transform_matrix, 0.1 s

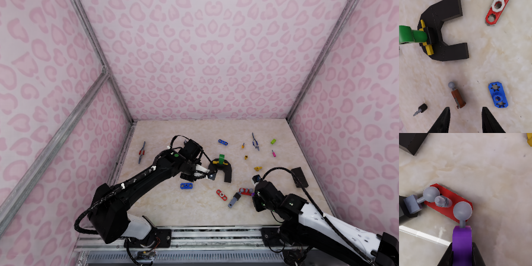R 161 -206 39, 48 15 -86, 30 -95 0, 17. L 249 88 147, 28 -29 -91, -87 33 -37, 36. Camera -133 67 872, 66 0 -75, -1 -100 -1
right matrix: 0.825 0.300 0.479 0.161 0.259 -0.954 0.153 -0.206 0.503 -0.002 -0.864 0.039; gripper: 0.017
left matrix: -0.408 -0.868 0.284 0.249 -0.899 0.328 -0.289 0.088 0.158 -0.373 -0.914 0.147; gripper: 0.036

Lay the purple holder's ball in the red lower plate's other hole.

right matrix: 0.825 0.300 0.479 0.161 0.258 -0.954 0.153 -0.206 0.503 -0.002 -0.864 0.039; gripper: 0.000
left matrix: -0.342 -0.897 0.280 0.255 -0.930 0.280 -0.239 0.093 0.136 -0.342 -0.930 0.140; gripper: 0.037
